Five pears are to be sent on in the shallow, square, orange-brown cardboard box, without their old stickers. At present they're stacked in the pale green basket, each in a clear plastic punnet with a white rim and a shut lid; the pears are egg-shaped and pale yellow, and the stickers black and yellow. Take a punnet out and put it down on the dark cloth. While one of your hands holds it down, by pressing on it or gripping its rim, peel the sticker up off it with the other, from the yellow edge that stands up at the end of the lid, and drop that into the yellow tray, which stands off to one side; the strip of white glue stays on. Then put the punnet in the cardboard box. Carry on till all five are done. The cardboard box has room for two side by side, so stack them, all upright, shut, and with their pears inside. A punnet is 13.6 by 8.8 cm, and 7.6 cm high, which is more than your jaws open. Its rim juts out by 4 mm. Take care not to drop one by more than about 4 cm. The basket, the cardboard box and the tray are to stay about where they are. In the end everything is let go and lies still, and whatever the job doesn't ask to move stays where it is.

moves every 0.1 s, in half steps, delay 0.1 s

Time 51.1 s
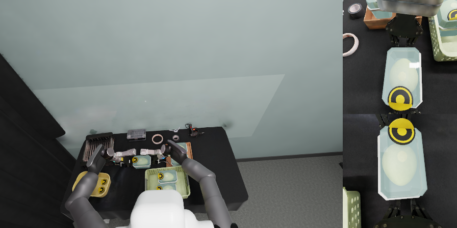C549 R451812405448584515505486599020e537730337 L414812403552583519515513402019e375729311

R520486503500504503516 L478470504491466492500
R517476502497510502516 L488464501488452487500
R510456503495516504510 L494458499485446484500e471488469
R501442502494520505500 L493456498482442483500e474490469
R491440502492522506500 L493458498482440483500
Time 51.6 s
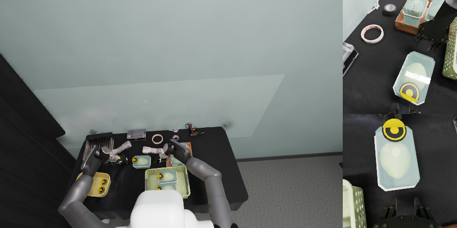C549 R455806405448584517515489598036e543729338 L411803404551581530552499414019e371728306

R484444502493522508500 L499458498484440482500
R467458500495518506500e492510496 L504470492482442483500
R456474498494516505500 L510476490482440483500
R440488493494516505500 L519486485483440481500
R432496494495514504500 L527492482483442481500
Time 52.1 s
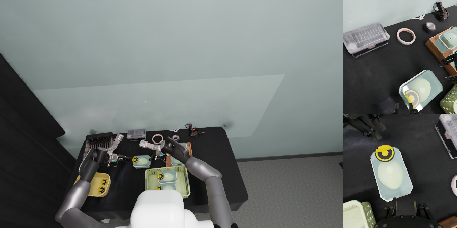C549 R449796406449583522534496594036e543729337 L410795404541579545588478459019e369732298

R438500492495510504500 L528500481484448482500e529562478
R451502495495508504500 L529500483487450482500e525548481
R469502499497506502500 L519502485489462488500
R480500497 L519502488491476492500
R490500497 L510500497498490497500e495496496
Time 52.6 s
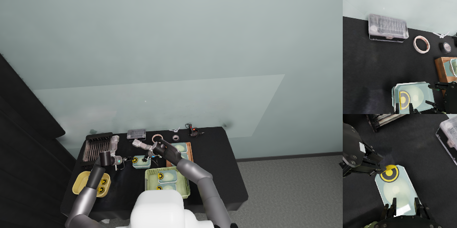C549 R437796405448582524541499591036e532731336 L415794400531581550593463503019e374745294

R496500498 L504500499e489486498
hold
hold
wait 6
R500508500 L504508505
R499514498 L506514511500502500500
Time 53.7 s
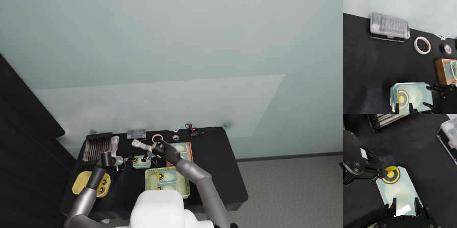C549 R436796405448582524541500591036e531731336 L416794400531580551593463503019e374744294

R498520497 L508524514
R498522497 L511528514499502498500e497486515
R500522497 L511526512e494482515
R500518497499500498500 L500522510500502503500
R502512499 L499512506501502502480
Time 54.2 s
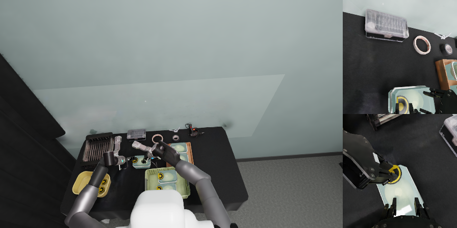C549 R436801404448582524542500591036e529732335 L418800403532580551593462501019e374743297

R502506499 L501506502500500500480
R503506498 L498502501500500500491
R503506498
R503506498
R503504498
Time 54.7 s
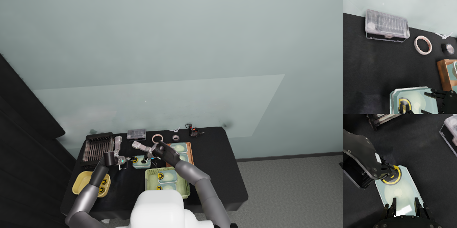C549 R435801404448582524542500591036e529732335 L418801404532580551593462501002e374742297

R503504498 L506488501
R503504498 L510474503
R502504499 L512466506
R502504499 L512464509e492478513
R503504498 L503476508e490480510
R503504498 L494490505
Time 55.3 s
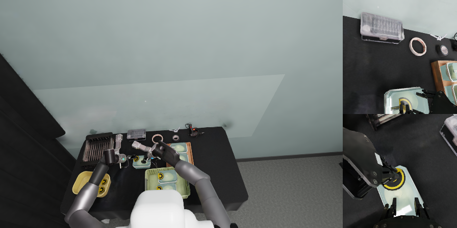C549 R435801404448582524542500591036e529732335 L421795404533580550592461501002e374741299

R502504499
R503504498
R503504498
R502504499
R502504499
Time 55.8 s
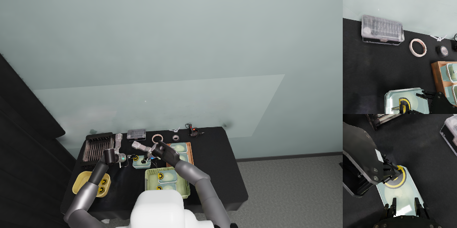C549 R435801404448582524541500591036e529732335 L421794405533580551592462501002e372739298

R503504500
R503504500
R502504499
R502504499
R503504500
R503504500
R502498499 L487500492
R502494499 L472500486
R504482499 L433502468
R507472502503498500500 L405500454
R515474506510494500465 L378502442e441440432
R523480507513490498465 L373502438e444430430
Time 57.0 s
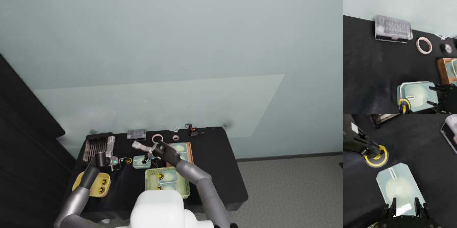C549 R437799403449583523540499591029e532732335 L406793398534579551592461500002e366734290

R539492508516486495478 L362504434
R546498508521482494500 L365506434
R550502507524480495500 L364506433
R549502505522480493500 L365504434
R542502503518484494500 L365510434
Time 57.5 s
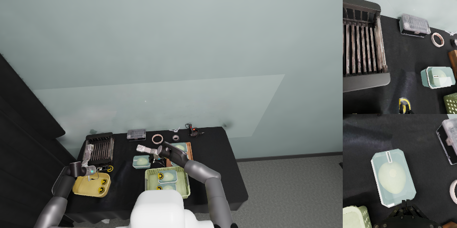C549 R448800404450581530526482595000e544732336 L374793382534579551592461499002e356718275

R534498505515486496500 L369514436
R521494504512490499500 L401544449
R514494505507496500500 L429570466
R501490504 L469568479
R498490504 L490552490
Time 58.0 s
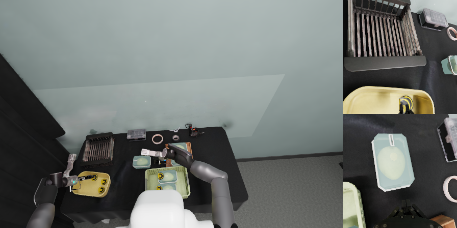C549 R455801404451581533518473595000e552731336 L349803370532580551593463501002e355713271

R495490504 L500526497499500498535
R495490504 L502508496499500498535
R495490504 L500500500500498500526
R495490504 L500500500500500500507
R498492504
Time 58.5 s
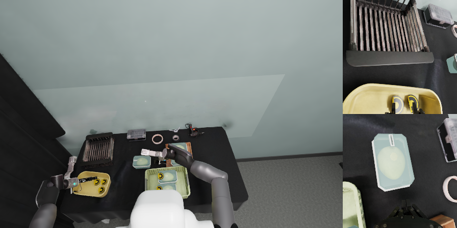C549 R455801404450580533517472594000e553731336 L349806370532580550593462501035e355715272

R498494504
R500496503
hold
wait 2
L500488500502506503500
L500474500505514506500
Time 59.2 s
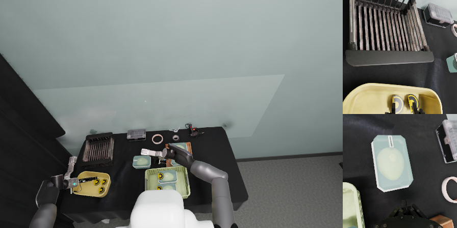C549 R455800405450580533518472594000e553731336 L349806370533580550593463499035e355715271

L510450507512530513465
L524436515518544517464
L559450531520552520478
L584470547521554521500
L616488557523556520500
